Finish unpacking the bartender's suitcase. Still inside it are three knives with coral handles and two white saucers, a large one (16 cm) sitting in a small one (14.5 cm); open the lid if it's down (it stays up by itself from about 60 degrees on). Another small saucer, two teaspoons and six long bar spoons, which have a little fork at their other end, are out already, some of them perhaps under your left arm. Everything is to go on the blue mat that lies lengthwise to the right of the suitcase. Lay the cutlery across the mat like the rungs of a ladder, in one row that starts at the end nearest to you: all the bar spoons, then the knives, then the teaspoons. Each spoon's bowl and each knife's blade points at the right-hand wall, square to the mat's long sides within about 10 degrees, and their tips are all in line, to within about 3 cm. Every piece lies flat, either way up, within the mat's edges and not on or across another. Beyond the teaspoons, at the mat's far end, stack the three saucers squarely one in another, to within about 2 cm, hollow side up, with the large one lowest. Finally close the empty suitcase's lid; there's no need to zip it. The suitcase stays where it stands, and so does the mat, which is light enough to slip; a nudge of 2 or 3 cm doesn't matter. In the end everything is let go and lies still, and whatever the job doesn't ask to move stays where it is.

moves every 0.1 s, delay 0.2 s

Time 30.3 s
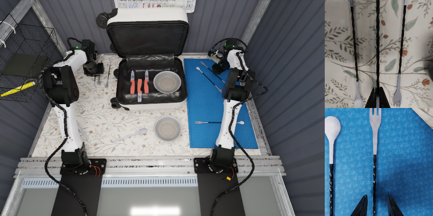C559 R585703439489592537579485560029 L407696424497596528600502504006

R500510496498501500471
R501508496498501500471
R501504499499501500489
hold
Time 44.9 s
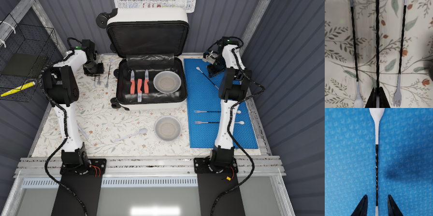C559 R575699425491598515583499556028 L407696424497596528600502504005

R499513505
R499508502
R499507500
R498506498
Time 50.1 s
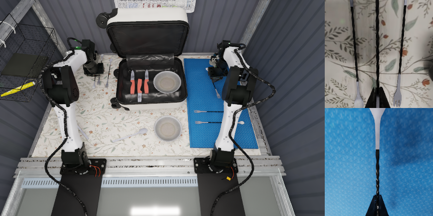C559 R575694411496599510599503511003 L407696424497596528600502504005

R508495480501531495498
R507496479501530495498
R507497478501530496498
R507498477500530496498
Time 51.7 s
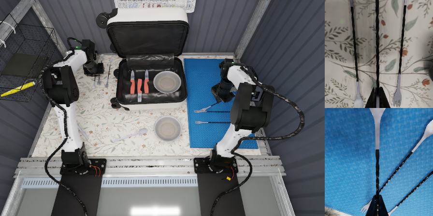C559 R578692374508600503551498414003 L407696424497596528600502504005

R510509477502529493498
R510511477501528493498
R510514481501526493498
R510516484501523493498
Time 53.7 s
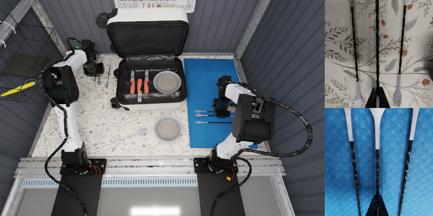C559 R579703360514599503503503400003 L407696424497596528600502504005

R505503499498500497498
R503501500
hold
hold
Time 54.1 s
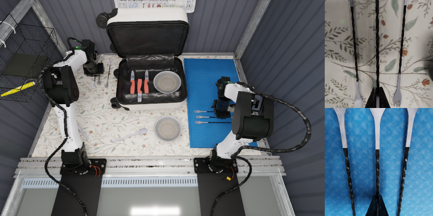C559 R581705359517599499503499400003 L407696424497596528600502504005

hold
hold
R500500501500500500519 L503492491498501499495
R500499501500500500519 L506484482495502499495
R500494501500500500514 L510475471493504498495
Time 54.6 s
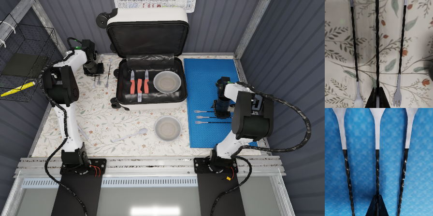C559 R581705359518598499503498400005 L407696424497596528600502504005

R500489501 L513465465493505498495
R500487501 L514461468495506498495
R500484499 L515462464495507498495
R499481497 L518468460494508498495
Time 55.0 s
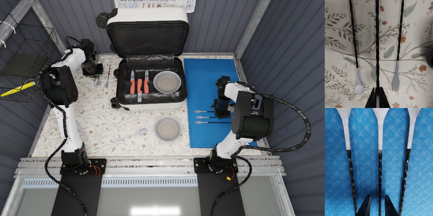C559 R581704360518598500503499400021 L408692418499598522600500503005

R499478497 L520472456493509497495
R493474497502499502500 L521471456494509497495
R487472496502497503500 L522470457495510496495
R481471495502495505500 L523470456496510496495
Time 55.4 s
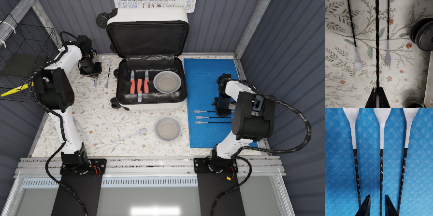C559 R581701360518598499503499400021 L412682409502598518600499498005

R482478496502496505500 L518479466497508497495
R477478495502495507500 L520480466497509497495
R472476494502494508500 L523481465498510497495
R465470495503492509500 L527479460498512497495
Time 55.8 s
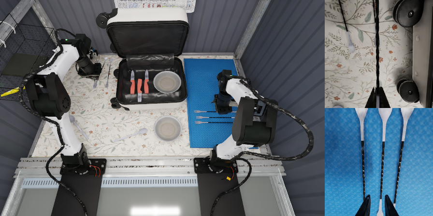C559 R578694360516599502506501400021 L417674399506598516599496491005

R472475496503494508500 L522482467499510497495
R470475494503494509507 L523481469500511497495
R467474492502493509507 L525485467499511496495
R460469492503492510500 L530485461498513496495
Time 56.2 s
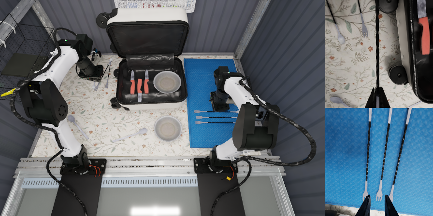C559 R571687360511599506513505401022 L423668391510598516598493482005

R469474494503494509500 L525488469498511497495
R469475492503494510508 L525489469499512497495
R466475490502494510508 L527493467499513497495
R457470491503491511500 L532494461498515497495
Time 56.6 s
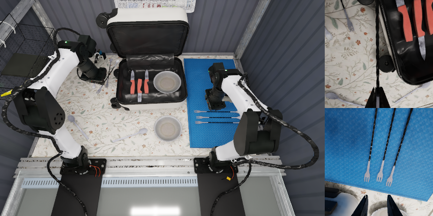C559 R562681359505599509520508402029 L431663383514598516596491472005

R467474493503494510500 L526493470499512497495
R468475491503494510508 L525494471499512496495
R466476489502494510508 L527498469499512496495
R457471489504491511500 L532500463498514497495
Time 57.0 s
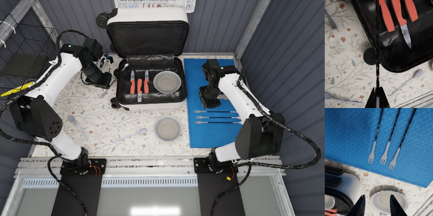C559 R553674359497599512527513404037 L439661375518597514591489461005

R467476492503493510500 L527498471499512497495
R468477491503494510507 L525499473500512496495
R466477490502493510507 L526502470500512496495
R458473490503491511500 L531505465500514496495
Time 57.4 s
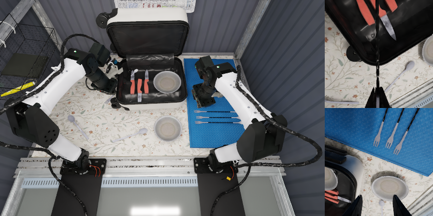C559 R543668358490598515533517407044 L448661366522597512585487450005

R455473490503490512500 L537504464501516495495
R456478490501491511500 L536505466502515495495
R457482489500491510500 L533507469502513495495
R457488490498491509500 L532509469502512495495
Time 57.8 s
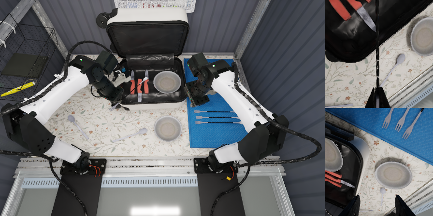C559 R532662356482597518540524412049 L456663356525596508577485438005

R456492490498490508500 L532510470503511495495
R460494491498491507500 L530510472503510495495
R459502491497491506500 L530513473502509495495
R458508493497491505500 L529516475502509496495
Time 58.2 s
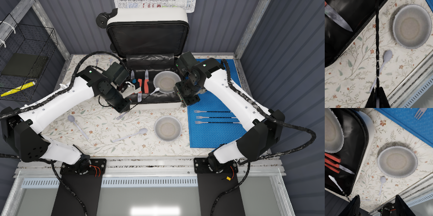C559 R521660354476596514548524416049 L466666345528596505566485426005

R464508494497492504500 L524514480502507497495
R468515496496493503500 L520514484502505498495
R474518496496494503500 L516512489502503499495
R476521496496494502500 L513514490
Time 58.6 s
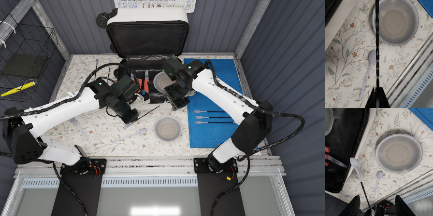C559 R511664351476597507555520419049 L474671337531595502557484419005

R481516495496495502500 L509511494
R486514494497497503500 L505508498
R489511495498498503500 L503505501
R490513494498498503500 L502505500
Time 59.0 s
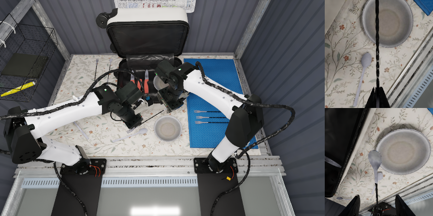C559 R506670352478597504559517421049 L478674334532595503555484418005

R489513495498498504500 L501505499
R489515495498499503500 L501505498
R489513495498499503500 L500505498
R489511495499499503500 L500504499
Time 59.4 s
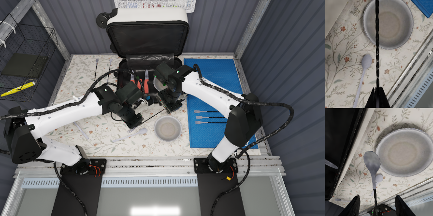C559 R505674352477597503559516421049 L478674334532595504555484418005

R490510495499499504500 L499502500
R491510495499499503500
R492508495499498503500
R492506496499498503500
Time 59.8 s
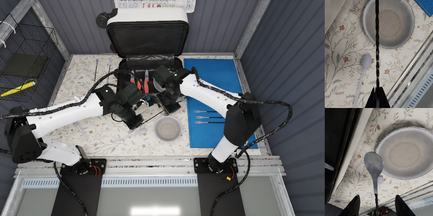C559 R504677351477597503559517421049 L478675334531595504555485418005

R493506495498498503500
R494505495498499502485
R494504494498499502485
R495503494498499502491
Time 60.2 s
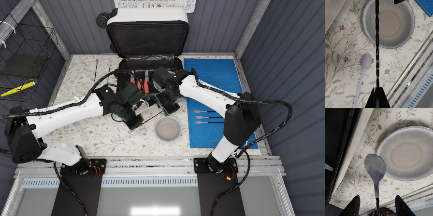C559 R503678352476597504559518421046 L478675334531595504555485418005

R495503494498498502500
R495503494498498502500
R495502494498498502500
R496501496498499502488
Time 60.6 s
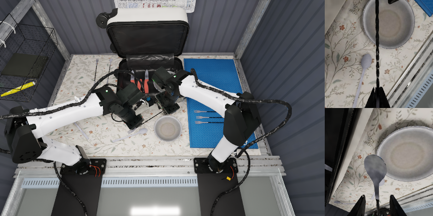C559 R503679352476597504559517421034 L478675334531595504555485418005

R498501497499500501488
R499501499499500501493
hold
hold
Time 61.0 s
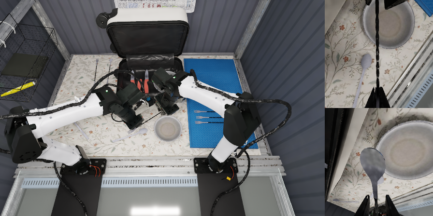C559 R502679350475597502560517422023 L478675334531595504555485418005

hold
R501499501500500500492
R501499501500500500492
hold
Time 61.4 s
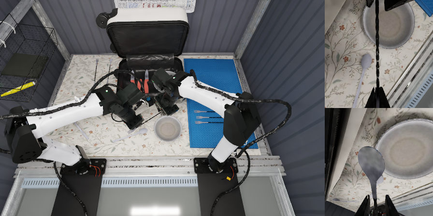C559 R501679350474597501560517422020 L478675334531595504555485418005

hold
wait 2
R500500500500500500495
R500500500500500500495
hold
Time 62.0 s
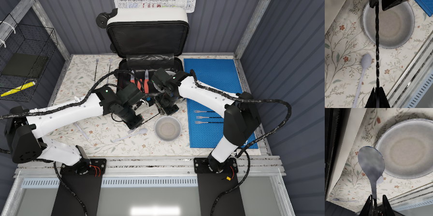C559 R501679350474597501560517422013 L478675334531595504555485418005

hold
hold
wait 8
R500500500500500499491
R500500500500500499491
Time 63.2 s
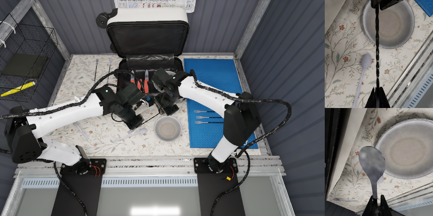C559 R501679350474597501560517422009 L478675334531595503555485418005

hold
hold
hold
hold
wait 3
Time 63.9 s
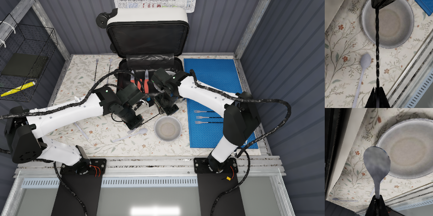C559 R501679350474597501560517422004 L478675333531595503555484418005

L501500500500501500517
L501500500500501500517
L501500500500501500514
R499498501
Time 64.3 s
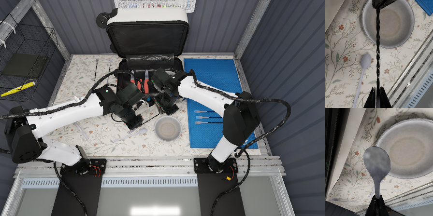C559 R502679350475597500560516421004 L478675333531595503555485418014

R498497502
R498497501
R498498501 L497496498
R498498501 L492492496
R498498502 L485485492
R498498502 L480478488
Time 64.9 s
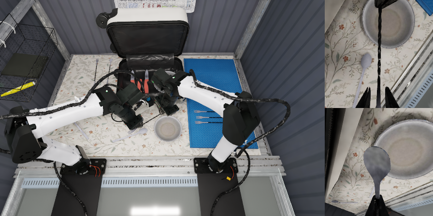C559 R502680350476597500559515421004 L478675333531595503555485418021

R511499499500501501497 L474479499501496500500
R524501497499504501497 L470484510501491502500
R538504493497506500497 L470490523501487503500
R546506490496507499497 L472493530502486504500
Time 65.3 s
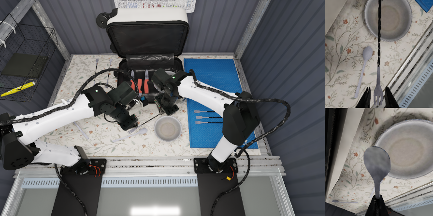C559 R503680350475597501559516421004 L472670332532595505557485419021

R539506489495505499497 L478494528503488503500
R539508485494505499497 L479495530504488503500
R541509483493505499497 L479498533503488503500
R544510481492505499497 L478499537503487504500
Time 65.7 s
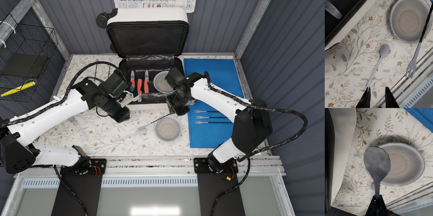C559 R515680350476597503551516416004 L463668340528596511569488429021

R544510480492505499497 L478500540503487504500
R544511479492505500497 L479500541504487504500
R544511477492505500497 L478499543505487503500
R543511477492505500497 L478500545505487502500
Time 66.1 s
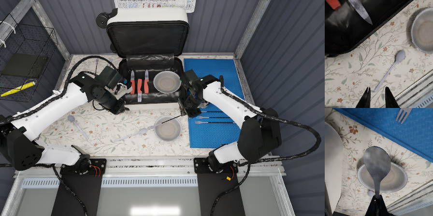C559 R529682348477597502543513411004 L456669350522596515580491441021

R541511476492504500497 L478500546505487502500
R540512476492504500497 L479501547505487502500
R527510478492501501497 L486499535505492501500
R526509478493501501497 L486500536505492501500
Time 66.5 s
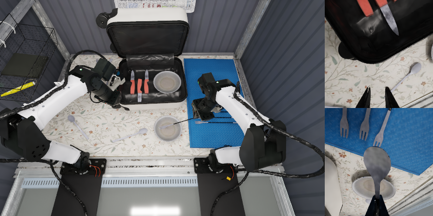C559 R544684345478597502534510406004 L448670362516597520589495454021

R528510477493502501497 L483501538504491501500
R535512475493505501497 L479503546504489501500
R525510477493502501497 L483502537504491501500
R524510477493501501497 L484503536504492500500
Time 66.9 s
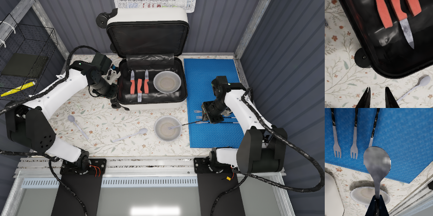C559 R555685343478598502527508404004 L442671371513596523593497463021

R526511477494502501497 L483503538504492500500
R534513475493505501497 L479505546504490500500
R525511477494502501497 L483505538503492500500
R522511477494500501497 L484507537503492499500
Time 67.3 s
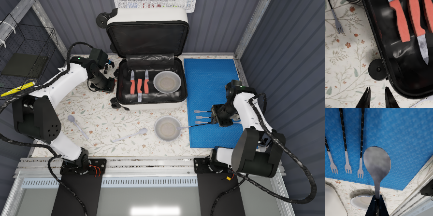C559 R565687340479598502520506402004 L437673381510596525596498472021

R523513476494501501497 L483508538503492499500
R529515474493504501497 L480511544503491498500
R520514477493502502497 L484509536502492498500
R517514480494500502497 L485510536502493498500
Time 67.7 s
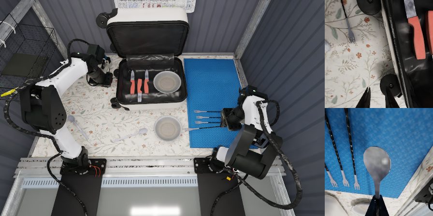C559 R576689337481598503512506401004 L431677391508596526598498479021

R518515481495501502497 L486511537502493497500
R523517480495503502497 L483515543502492497500
R515515483496502502497 L487513533502493497500
R511516485496500502497 L488514532501493496500
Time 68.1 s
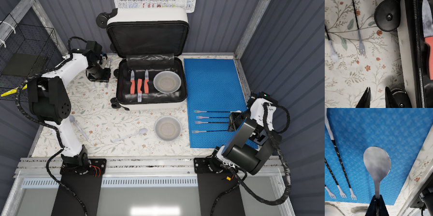C559 R585692332482598502506503400004 L426681402506596527599497486021

R509517486497500503497 L489514533502494495500
R510519486497501503497 L487515537502493495500
R505516487497501503497 L489514527501494496500
R498515491497499503497 L492513522501495496500
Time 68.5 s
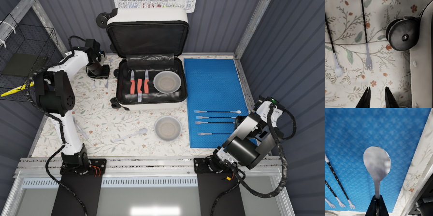C559 R592695330483598502502503400004 L421685411507596527600495492021

R494515493497499503497 L495510520501496496500
R492517492497499504497 L494510522502496496500
R492516492497499504497 L493511520501496496500
R492514492497499504497 L494511516501497496500
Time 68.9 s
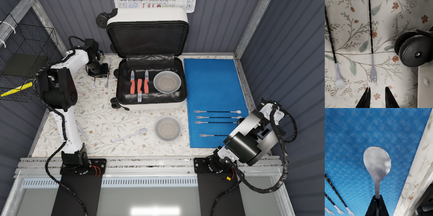C559 R594698329484599502502503400004 L419689417508596527600493497021

R492512493497500504497 L496508513501497497500
R492512492497500504497 L498508510501498497500
R491513492496500505497 L499508510501498498500
R491515491496500505497 L499510510
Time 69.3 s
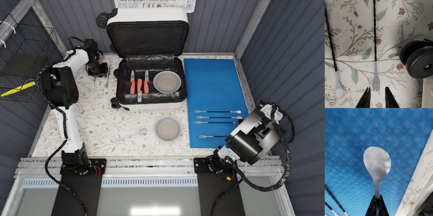C559 R594701329484599503503503400004 L417692420509596527600491499021

R491515491496500505497 L499512510
R491512491497500504497 L499509509
R491509492497500504497 L499506508
R491507492497500504497 L499504507
